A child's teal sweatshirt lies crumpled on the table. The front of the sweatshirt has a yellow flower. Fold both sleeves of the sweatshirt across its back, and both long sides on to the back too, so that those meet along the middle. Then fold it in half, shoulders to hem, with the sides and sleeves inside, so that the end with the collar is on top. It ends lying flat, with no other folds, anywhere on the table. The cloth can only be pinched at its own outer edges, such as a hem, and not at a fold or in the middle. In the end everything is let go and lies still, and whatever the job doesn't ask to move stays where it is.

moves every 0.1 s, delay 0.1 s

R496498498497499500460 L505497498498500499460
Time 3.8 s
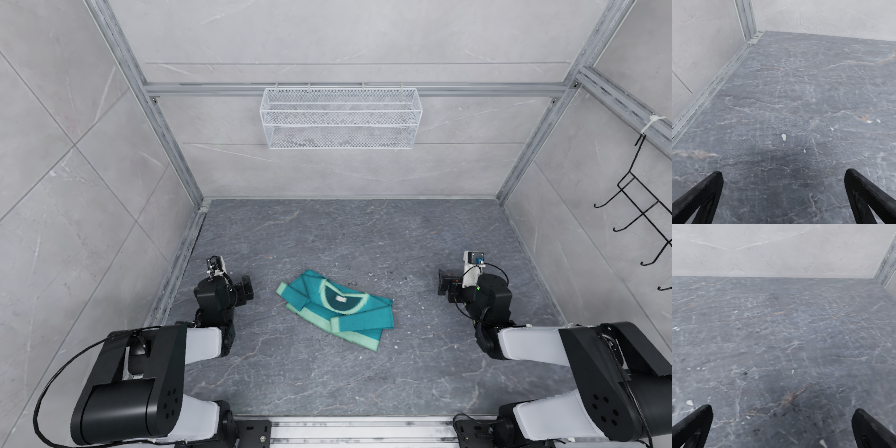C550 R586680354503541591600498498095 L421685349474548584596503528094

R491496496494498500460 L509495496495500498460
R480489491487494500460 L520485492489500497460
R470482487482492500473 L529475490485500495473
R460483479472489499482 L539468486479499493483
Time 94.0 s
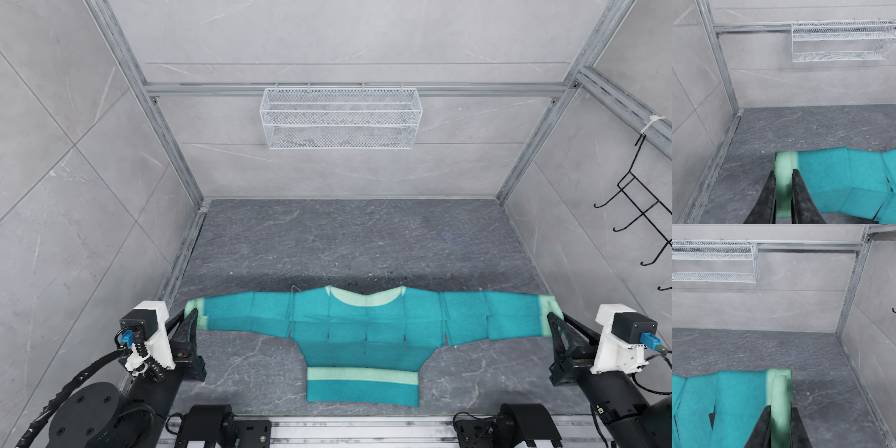C550 R589616295497519598600499503012 L439616296501518598600501498011

R502474498512502502490 L499476494509500499490
R503477500510502501490 L500482496507500499490
R502481501508502501490 L499488499505499499490
R501486501506501500490 L498493500503499499490
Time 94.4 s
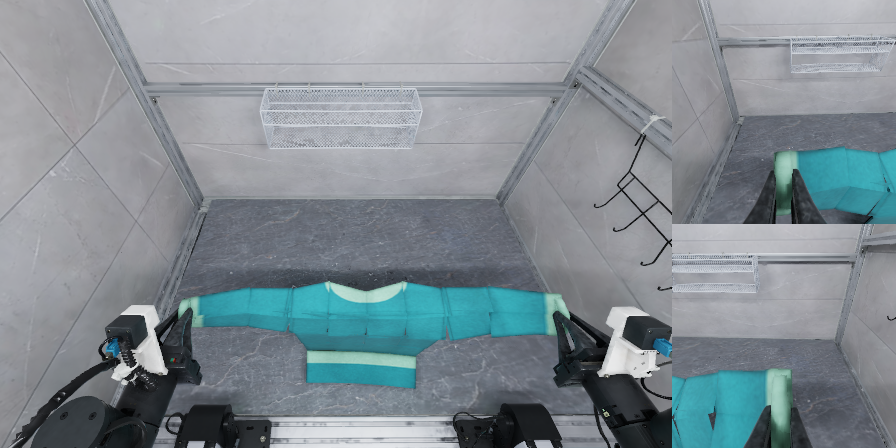C550 R589612294497513599600500503012 L439611294502512599600500498011

R501492502503501500490 L499496501
R500497501
hold
R499502501
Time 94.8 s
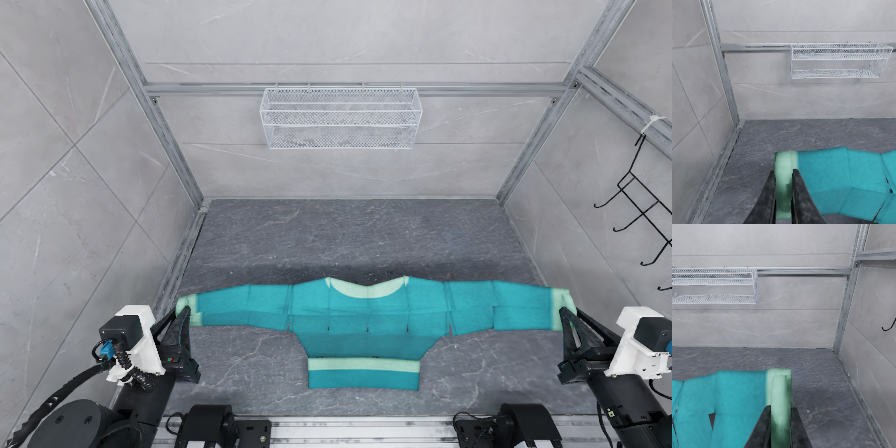C550 R590609294498509600600501502012 L439609295501509600600500499011

R500502501
R499502501
R499502501
R500502501
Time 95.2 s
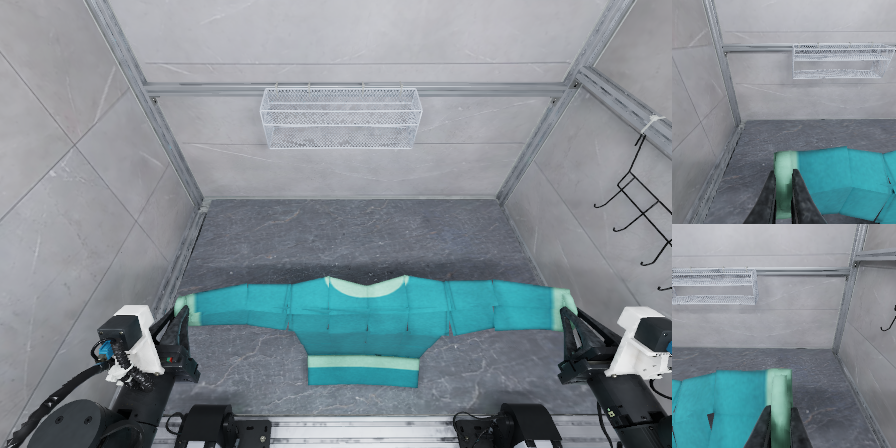C550 R590609294499509600600501501012 L438609295500509600600500500011

R499502501
R500502501
R500502501
R499502501
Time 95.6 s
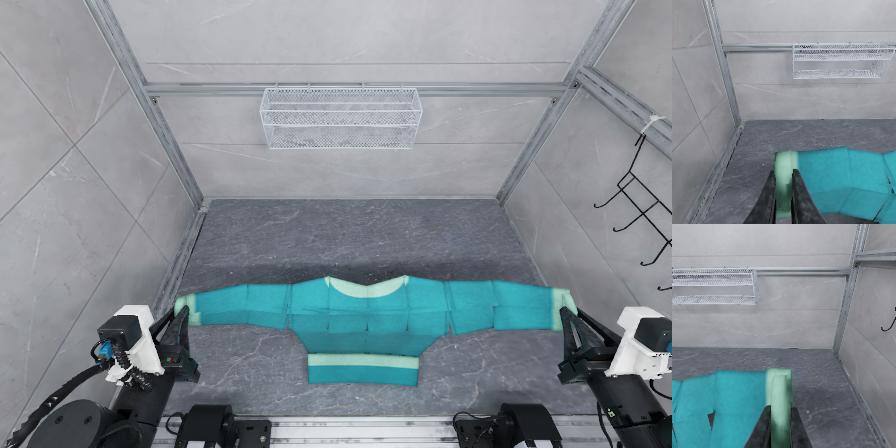C550 R590609294498508600600501502012 L438609295501509600600500499011

R500502501
R500502501
R500502501
R500502500
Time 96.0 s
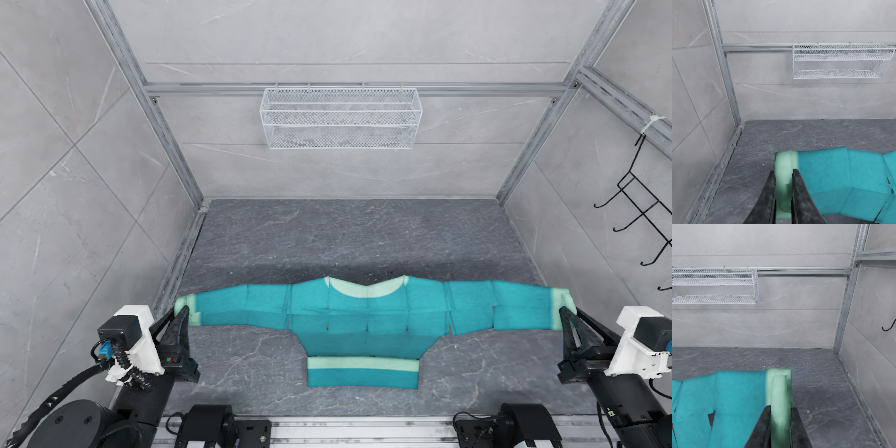C550 R590609294498509600600501502012 L438609295501509600600500499011

hold
hold
hold
hold
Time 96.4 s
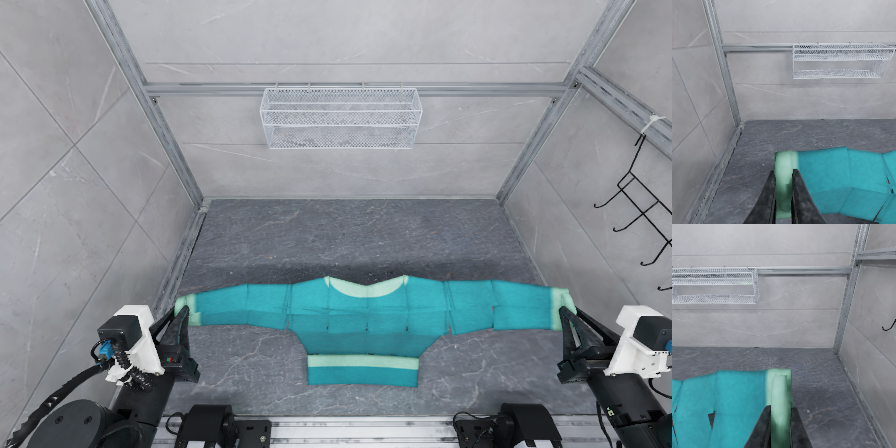C550 R590609294498509600600501502012 L438609295501509600600500499011

hold
hold
hold
hold
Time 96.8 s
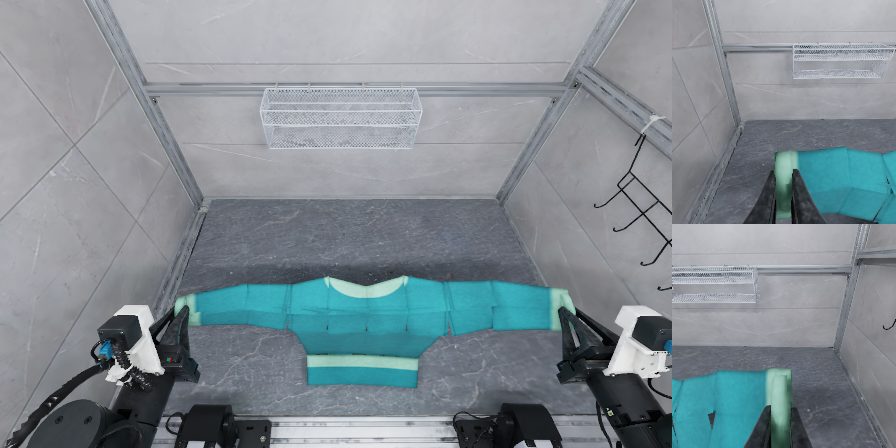C550 R590609294498510600600501502012 L438609295501509600600500499011

hold
hold
hold
hold
hold
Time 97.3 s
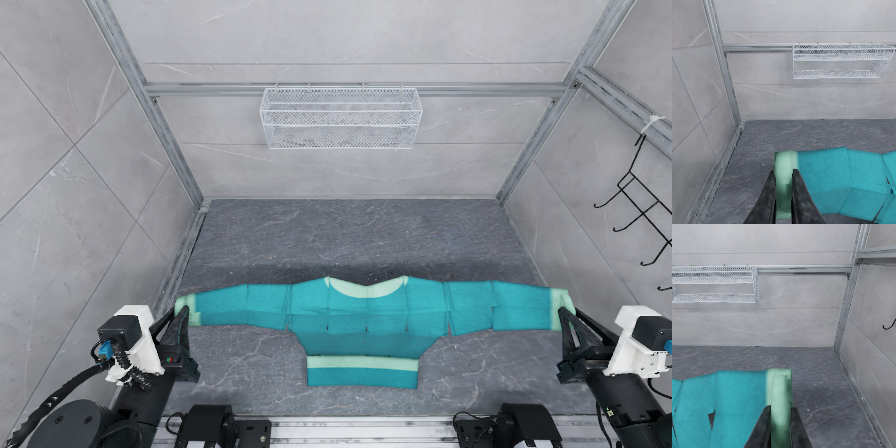C550 R590609294498510600600501502012 L438609295501509600600500499011

hold
hold
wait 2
R501492498501500500490 L500493498
R501485497502500500490 L500486496501500501490
